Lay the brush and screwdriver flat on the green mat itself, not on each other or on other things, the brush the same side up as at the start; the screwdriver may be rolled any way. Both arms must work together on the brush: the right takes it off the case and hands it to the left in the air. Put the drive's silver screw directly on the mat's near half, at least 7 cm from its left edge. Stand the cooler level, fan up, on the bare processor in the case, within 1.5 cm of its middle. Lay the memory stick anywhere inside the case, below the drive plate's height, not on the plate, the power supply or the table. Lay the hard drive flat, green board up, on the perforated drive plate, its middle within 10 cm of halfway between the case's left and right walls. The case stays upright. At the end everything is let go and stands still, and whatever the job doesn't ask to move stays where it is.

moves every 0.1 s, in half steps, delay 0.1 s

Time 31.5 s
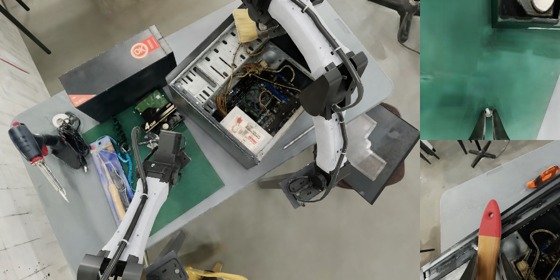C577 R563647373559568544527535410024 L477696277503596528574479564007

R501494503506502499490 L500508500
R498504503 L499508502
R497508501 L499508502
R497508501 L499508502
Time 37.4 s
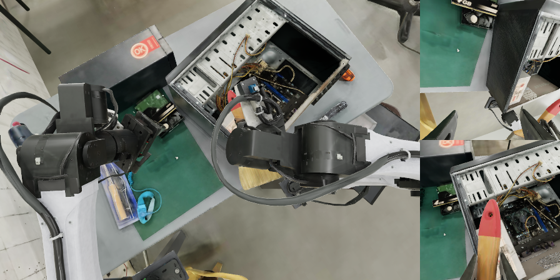C577 R521630290469574559589500547024 L473631279536589528552456573070

R451518462514464483490
R459516471511470483490
R456520473514468483490
R444520472518464483490
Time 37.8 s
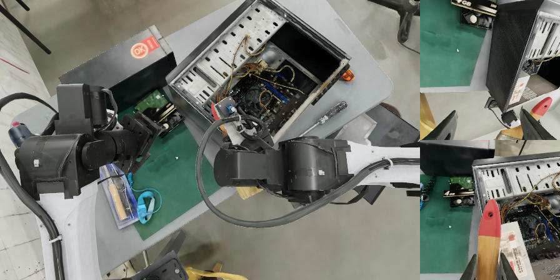C577 R513632285464573558580492559024 L473631279536589528552456573070

R458516477514470486490
R454524479518468481490
R444522480521464483490
R453518484518470483490
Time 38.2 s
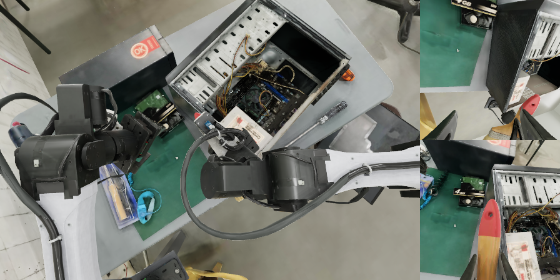C577 R503634281457569558570485570024 L472631279536589528552456573070

R458524487519470479490
R456518490520472484490
R453518488519470486490
R472518491514478486490
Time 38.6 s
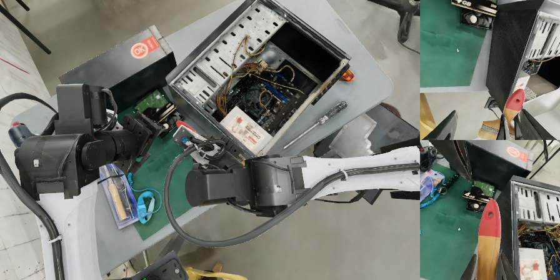C577 R495637279453567558559475577024 L472631279536589528552456573070

R476516493513480487490
R476512493514482490490
R476514493513482492490
R480516494512484489490
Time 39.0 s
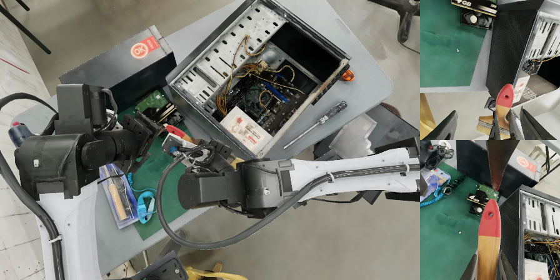C577 R491639278450565558552469580024 L472631279536589528552456573070

R482514495511486491490
R482510495510488492490
R482510495510488492490
R482510495508488491490
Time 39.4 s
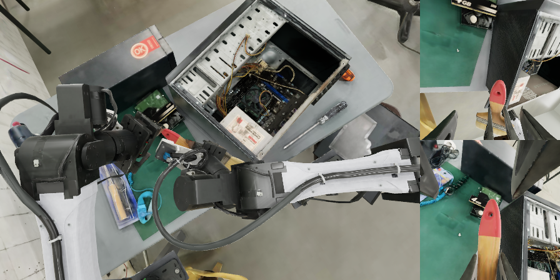C577 R488640277449564558547464581024 L472631279536589528552456573070

R486510496507490493490
R491506496503492495490
R494502498502494497490
R497504498502494497490
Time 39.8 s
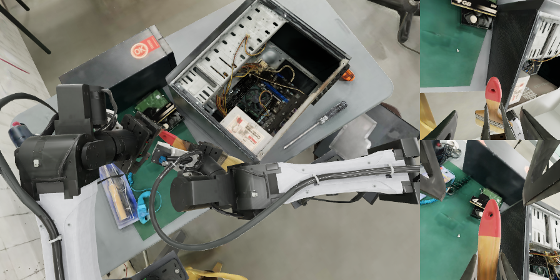C577 R487641277449563558544462581024 L472631279536589528552456573070

R497502498
R497504498
R497502498
R497502498
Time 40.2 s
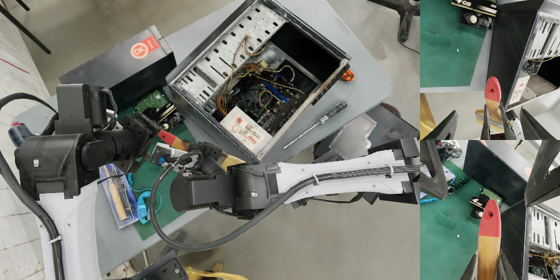C577 R487641277448563558543460581024 L472631279536589528552456573070

R497502498
R497502498
hold
hold
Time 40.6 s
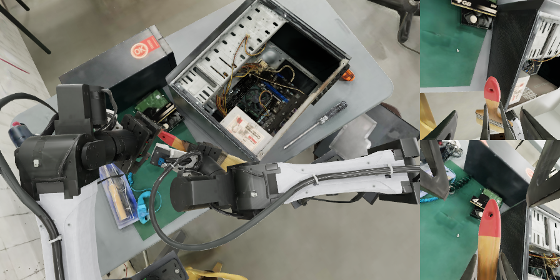C577 R487641277448563557542460582024 L472631279536589528552456573070

hold
hold
hold
L507512504503502492500
L512526508506504487500
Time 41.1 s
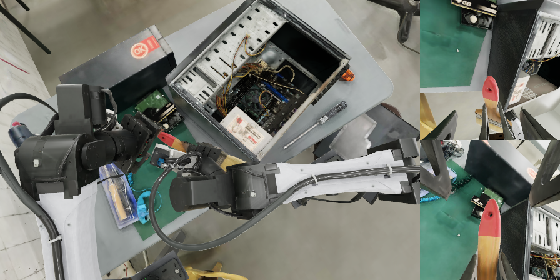C577 R487642277448564557541460582024 L472631280536588530552454572070

L518540502506506480500
L525542495504510476500
L525530490503510478500
L524524492501510484500
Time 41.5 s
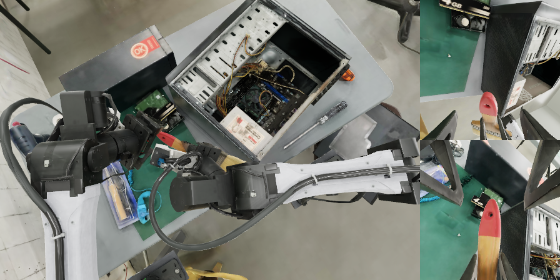C577 R487642277448564557541460582024 L473637282543584534548447570070

L522520495499508490500
L521518497500506493500
L518516495499506494500
L521516494497506493500
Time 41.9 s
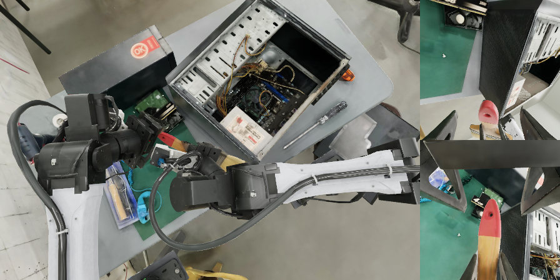C577 R487642277448564557541460582024 L474639283545582535547445569070

L522516495497506493500
L522520495496506495500
L521522494496504495500
L521520494496504495500
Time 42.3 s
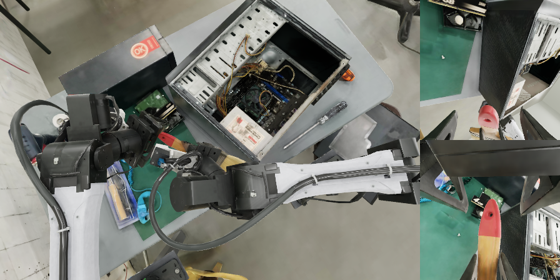C577 R487642277448564557541460582024 L474640284545582536547444568070

L520518492494504494500
L521514490494506494500
L521512490494506494460
L520512492496506495460
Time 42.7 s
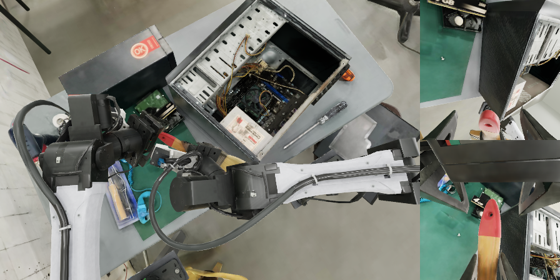C577 R487642277448564557541460582024 L474641285545582536547444568049

L520512492496504495460
L517512492495504497469
L512506493497502498482
L512506493497504498482
